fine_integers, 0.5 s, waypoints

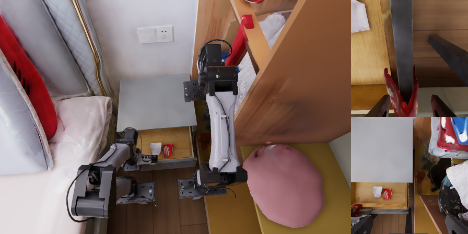R 280 -164 334, 45 1 -89, 1 -100 -1, 92. L 133 146 -22, -2 1 -100, -100 1 2, 52. Camera -111 -44 903, 47 -2 -88, -8 -100 -2
28023,-16379,33411,-30475,-140,-7292,9200,13303,14602,-2219,22013,-22252,-293,5235

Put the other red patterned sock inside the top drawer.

28008,-16371,33404,-30476,-144,-7278,9200,13803,14533,-2016,22118,-22282,-101,0
